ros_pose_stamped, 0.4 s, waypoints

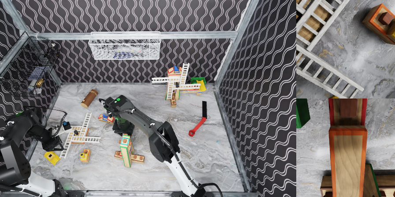R 288 21 109, -10 0 -100, -18 -98 2, 45. L 230 351 103, -5 -32 -95, -78 -58 23, 45. Camera -101 -108 914, 62 1 -79, 1 -100 -1
right_pose: {position: {x: 0.2877, y: 0.0208, z: 0.1089}, orientation: {x: 0.994, y: -0.093, z: -0.049, w: 0.004}}
right_gripper: {position: 0.0452}
left_pose: {position: {x: 0.2301, y: 0.3510, z: 0.1026}, orientation: {x: 0.886, y: -0.433, z: 0.051, w: 0.157}}
left_gripper: {position: 0.0454}

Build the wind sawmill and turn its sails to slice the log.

right_pose: {position: {x: 0.2878, y: 0.0208, z: 0.1090}, orientation: {x: 0.994, y: -0.093, z: -0.049, w: 0.004}}
right_gripper: {position: 0.0461}
left_pose: {position: {x: 0.2058, y: 0.4297, z: 0.0954}, orientation: {x: 0.958, y: -0.286, z: -0.002, w: -0.001}}
left_gripper: {position: 0.0457}
